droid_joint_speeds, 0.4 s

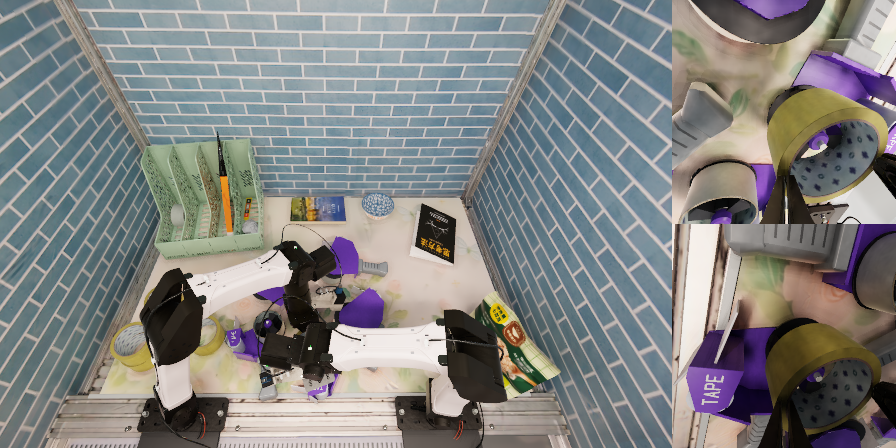R joints 80 94 68 -57 13 -31, 92 -2 99, 24 9 -97, 91 33 26, 5. L joints -51 110 88 -74 14 20, 178 22 97, -26 -7 -96, -90 -34 27, 3. Camera -124 -48 880, 64 -1 -77, -1 -100 1

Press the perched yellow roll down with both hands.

[0.00, 0.04, -0.13, 0.15, 0.00, 0.00, 0.96, 0.00, 0.02, -0.15, 0.15, 0.00, 0.00, 0.97]
